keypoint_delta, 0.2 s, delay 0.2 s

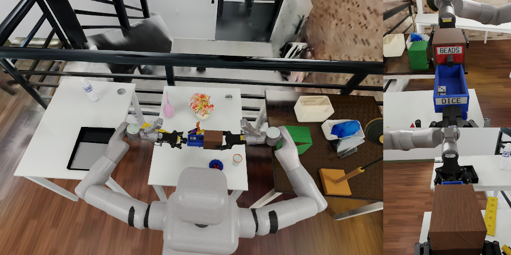R 132 939 498, -96 26 6, 7 1 100, 60. L -37 963 510, 98 20 -7, -7 -1 -100, 10. Camera 1279, 0 85 52, 100 0 0

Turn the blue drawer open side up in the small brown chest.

R500500500501500515500500487 L510500499500499510499499490
